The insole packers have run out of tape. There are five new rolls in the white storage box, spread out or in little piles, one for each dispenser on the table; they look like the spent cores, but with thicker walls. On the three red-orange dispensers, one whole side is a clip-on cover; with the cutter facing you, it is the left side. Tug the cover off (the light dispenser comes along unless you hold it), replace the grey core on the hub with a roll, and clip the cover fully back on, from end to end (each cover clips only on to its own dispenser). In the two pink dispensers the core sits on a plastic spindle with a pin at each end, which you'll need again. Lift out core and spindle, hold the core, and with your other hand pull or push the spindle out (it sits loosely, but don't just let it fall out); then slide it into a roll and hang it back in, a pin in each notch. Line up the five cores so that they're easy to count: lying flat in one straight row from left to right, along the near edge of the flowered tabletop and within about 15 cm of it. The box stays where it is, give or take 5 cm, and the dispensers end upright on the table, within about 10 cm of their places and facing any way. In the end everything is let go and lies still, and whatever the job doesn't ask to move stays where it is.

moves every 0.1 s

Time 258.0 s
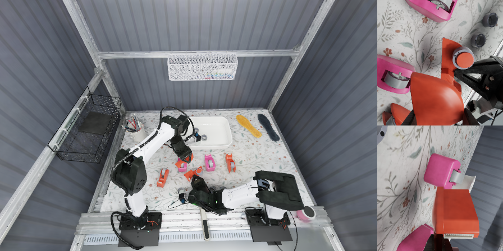C551 R503705329469543585467412533009 L493684342530593480549467420046

R493491502501501505492 L451491515508503509490
R493491502501501505492 L454502516507503509490
R493491502501501505492 L454507517507503508490
R494491502501501505492 L454511517507503508490
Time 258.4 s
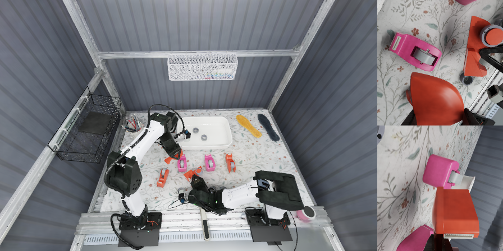C551 R502704329468543585469411533009 L479683346524596485552475418046

R495492502501501504492 L455517518507503509490
R497495502 L457520519508504509490
R499497501 L458522519508504509490
L459524520508504509490
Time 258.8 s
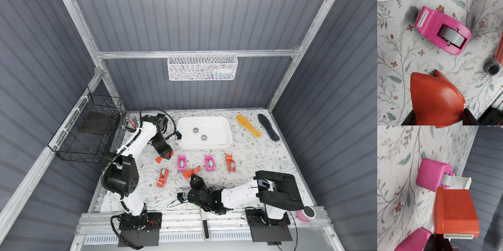C551 R501703330467541585472410533009 L466690350517598489553481418046

L461526521508503509490
L462527521508503509490
L465531520508503509490
L467535519508503510490
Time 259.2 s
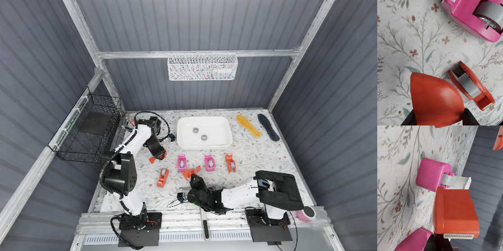C551 R501703330467541585472410533009 L456698353511599494554489417046

L472534518507503510490
L475535518506502510490
L478536518505502509490
L480538515504501509490
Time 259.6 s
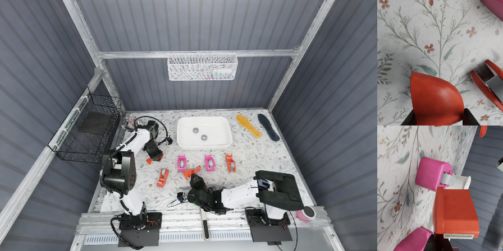C551 R501703330468541585472410533009 L450707356504600499554497416046

L484531511502501507490
L488526510502501506490
L490522510502501504490
L491520507500501504490
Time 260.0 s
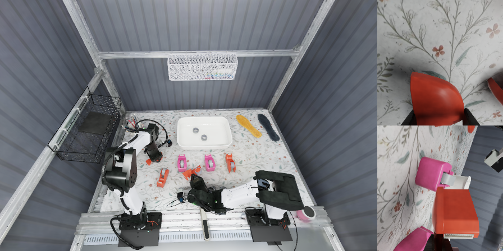C551 R501703330468541585472410533009 L448713358502600502553501415046

L492521504499500504490
L493519504499500504490
L493519502499500503490
L494519502498500503490
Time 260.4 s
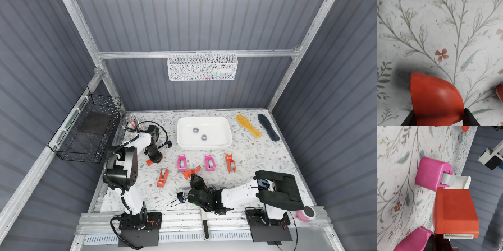C551 R501703330468541585472410533009 L448717358501600502553501415046

L494516502498500503490
L494515502498500503490
L494514501498500503490
L493515500498500503490
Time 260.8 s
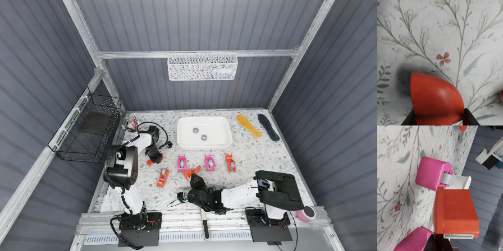C551 R501703330468541585472410533009 L448718359501600503553502415046

L493516499498500503490
L493514499498500503490
L494512500498500503490
L494510501498500503490
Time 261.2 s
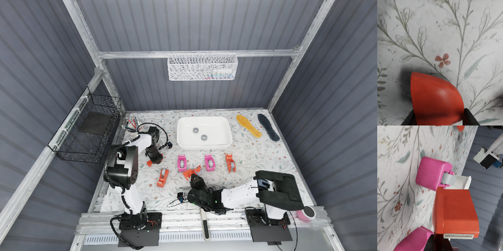C551 R501703330468541585472410533009 L448720359501600503553502415046

L493510500498500503490
L493510500497500503490
L494510500497500503490
L494508500498500503490
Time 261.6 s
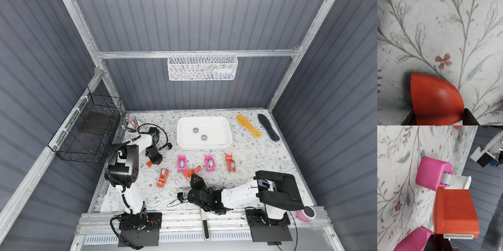C551 R501703330468541585472410533009 L447722358500600501553501415046

L496503501
L498499503
L499499502
hold
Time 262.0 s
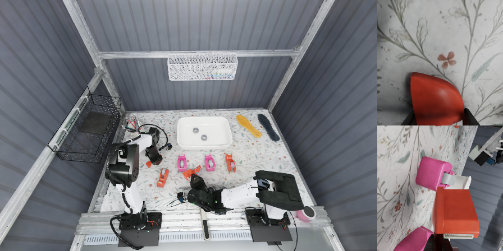C551 R501703330468541585472410533009 L446723358498600501553502415046

hold
hold
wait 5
L500499501500500499514
L500499501500500499513
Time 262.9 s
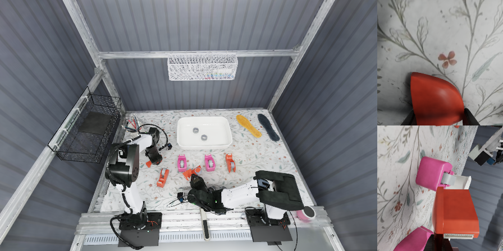C551 R501703330468541585472410533009 L446723359498600501553502415052

L501499501500500499511
hold
L502499500
L502500499
L502494499
L502488498
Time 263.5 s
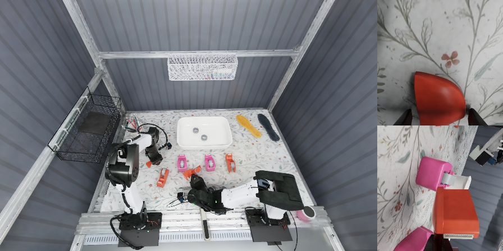C551 R501703330468541585472410533009 L446722359498600501553502415058

L502483498
L502479497
L504461489498500494500
L506443481497500488500
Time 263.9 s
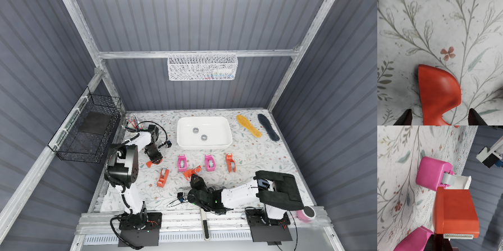C551 R501703330468541585472410533009 L446716359501600500553500415058

L520437474496499484500
L535440467494499482500
L545457464492500483500
L548469466491500485500
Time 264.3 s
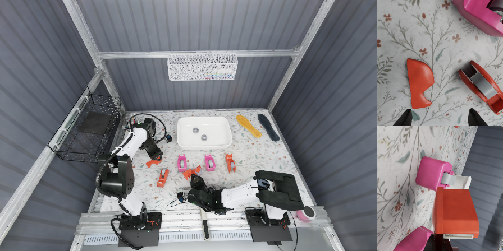C551 R501703330468541585472410533009 L455699353516599499552491415058

L546475470491498486500
L532481479494497490500
L532480482496496490500
L535480483496496490500
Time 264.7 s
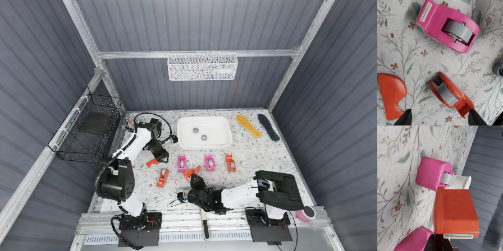C551 R501703330468541585472410533009 L465694348526596493551481416058

L543478482497497489500
L534481486497497491500
L534483486497496491500
L536484486497496491500
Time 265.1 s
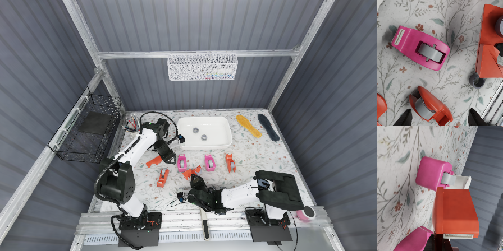C551 R501703330468541585472410533009 L476690344533594490549474417058

L543484484497496490500
L535485488499497491500
L536487492500496491500
L539489493500496490500
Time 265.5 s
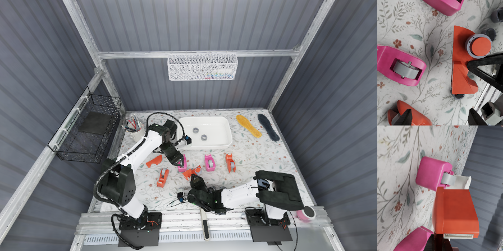C551 R501703330468541585472410533009 L487688340539591488548469418058

L544491492499496490500
L545494491499497489500
L538497493499496491500
L532501495499496492500
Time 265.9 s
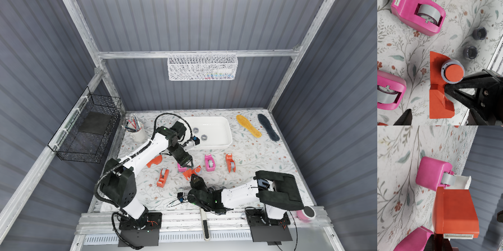C551 R501703330468541585472410533009 L499687337546588488546464419058

L526504495498497494500
L522505495498497495500
L516504497498498496500
L511508496498498497500
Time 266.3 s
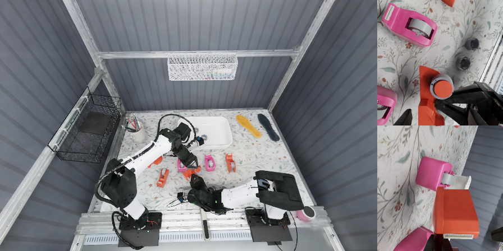C551 R501703330468541585472410533009 L505686336550586488546463419058

L508511496498499498500
L507514495
L508513495
L508513495
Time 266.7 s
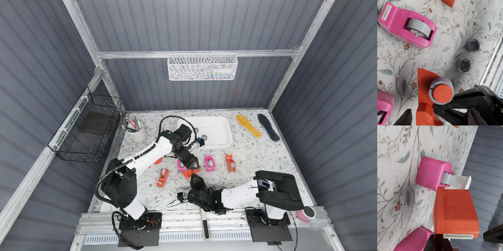C551 R501703330468541585472410533009 L506689335550586488546462420058

L508513495
L506510496
L505508496
L504506497
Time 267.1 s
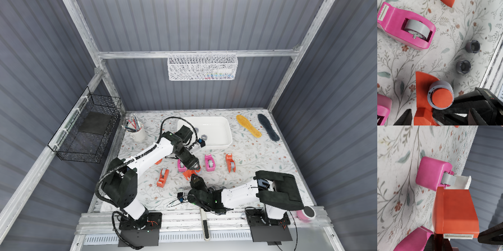C551 R501703330468541585472410533009 L507690335551585489546462420058

L503506496
L503506496
L503506496
L502505497
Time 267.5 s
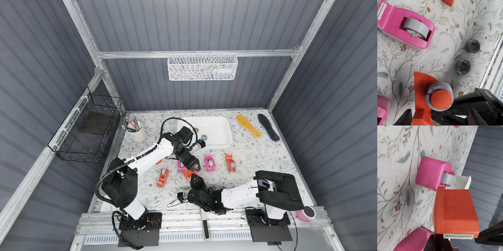C551 R501703330468541585472410533009 L507691334551585488546461420058

L502503498
hold
hold
hold
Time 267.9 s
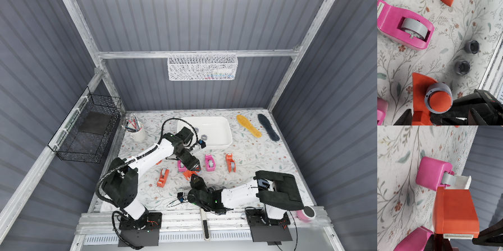C551 R501703330468541585472410533009 L508691334551585488546461420058

hold
hold
L501506499500499500491
L503511499501499500491
L502509499501499500495
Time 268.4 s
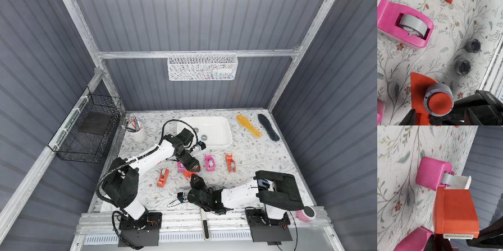C551 R501703330468541585472410533009 L508694333551585487546460421050

L504507501
L504506502
L503506502
L502506501
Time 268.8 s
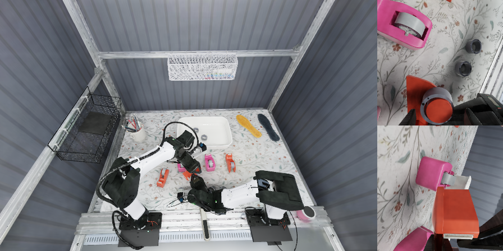C551 R501703330468541585472410533009 L509696332552585487546460421050

L502506502
L502506501
L502507501
L502508502
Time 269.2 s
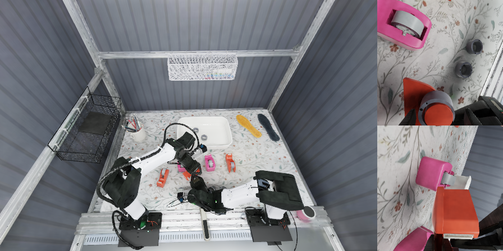C551 R501703330468541585472410533009 L510698332552584487546460421050

L501506502
L500503503
L500501504
L500500504
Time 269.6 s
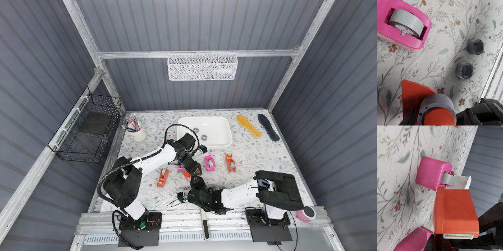C551 R501703330468541585472410533009 L510699331552584487546459421050

L499500503
L499500503
L499500503
L499500503
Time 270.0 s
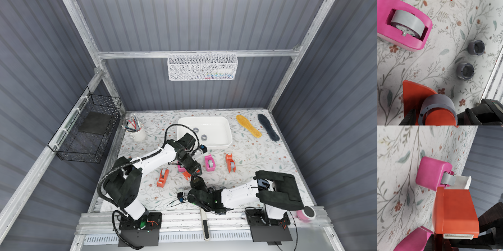C551 R501703330468541585472410533009 L510699332552585488546460421050

L499500502
hold
hold
hold
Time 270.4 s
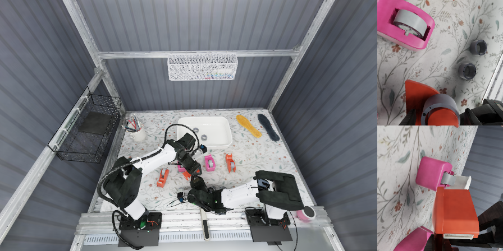C551 R501703330468541585472410533009 L510699332551585489547461421050

hold
L501499500500500500460
L501499500500500500460
L500499501500500500466
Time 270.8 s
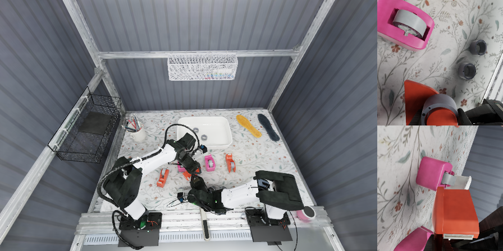C551 R501703330468541585472410533009 L510699332551585488547461421035

L500499501500500500466
L500499501500500500466
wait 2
L499496502
L498492503
L497489503
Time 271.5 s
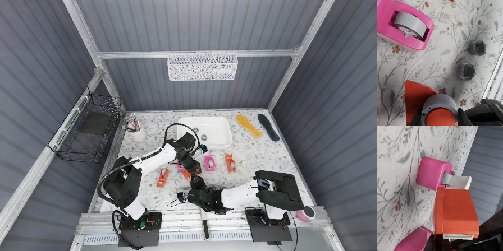C551 R501703330468541585472410533009 L510698332551585488547461421035

L496489503
L495487503
L494486504
L493484504
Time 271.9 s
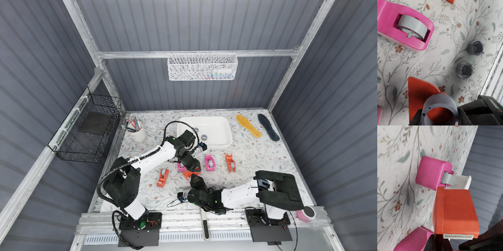C551 R501703330468541585472410533009 L509695333551586488548461421035

L493483504
L493483503
L492483501
R508501491 L482488489503502503490
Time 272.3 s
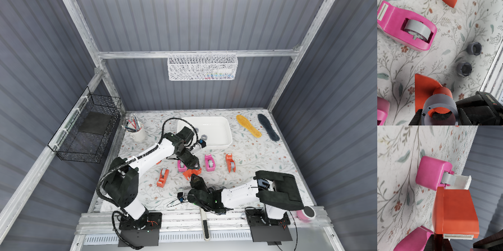C551 R501703330468541585472410533009 L507691335550586489548462421035

R517502482498500499492 L473492478506502506490
R526503475497500499492 L465496468509502508490
R523500478 L470499473507502507490
R526499481498502500492 L475509472507502509490
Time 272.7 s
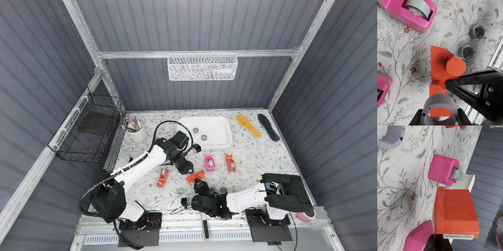C551 R506703323466544583471411535009 L499689328545589495549470418035

R531501482499503499492 L479519471507502510490
R537503478499503497492 L477526464508502511490
R531502484500503498492 L482517476508500508490
R534501487500504498492 L492520485510499507490
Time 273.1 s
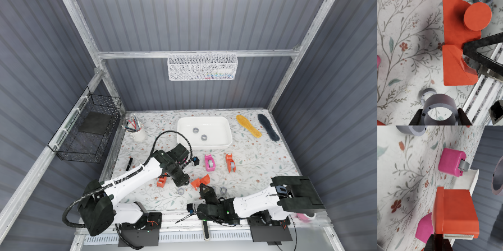C551 R513704317466545582471412537009 L493696317535594498548480415035

R540502488501504498492 L500527488511498507490
R544502485501503497492 L503536484510499508490
R547500486503503497492 L509537491510497508490
R550500490504503498492 L517535502512496506490
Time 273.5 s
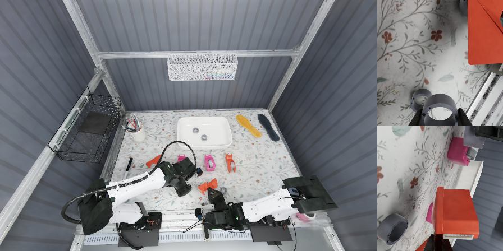C551 R522704311466546582471412538009 L495706311526597504546492412035

R549500494505503497492 L520533507511496505490
R548500498505503497492 L513527508508495502490
R542498500506503498492 L507518508506495500490
R538498502506502498492 L503511508505496498490
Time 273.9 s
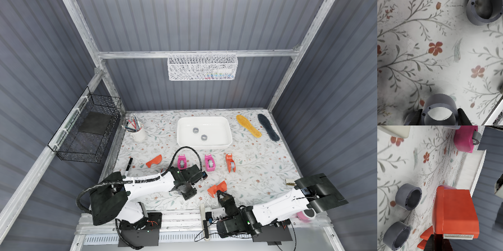C551 R533704308466545583472411537009 L499714312522597511548499412035

R534498503506502498492 L501510505503498499490
R527497504506502497492 L499509502
R519497504506502497492 L498512501
R514498505506502497492 L497513500
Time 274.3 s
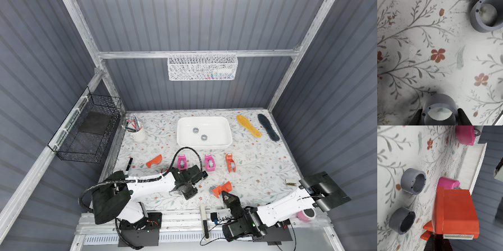C551 R538704308466544583473411536009 L500716313523596512549499413035

R511498505505501497492 L496515499
R510498505505500497492 L496514500
R509498504505500497492 L497510500
R508498504504500497492 L497509500
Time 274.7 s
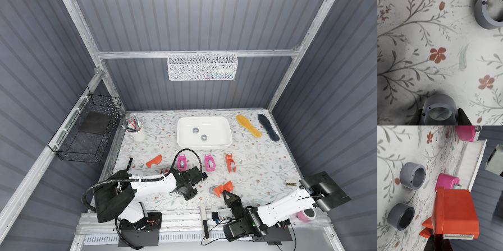C551 R540703309467542585472410534009 L500719312523597512549499413035

R504498502503500498492 L497508500
R502498502 L496510500
L495510499
L495509499
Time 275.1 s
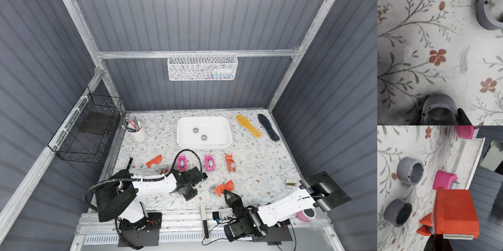C551 R541703309468541585471410532009 L500720312523596512549499413035

L495506499
L496505500
L496505500
L495505499
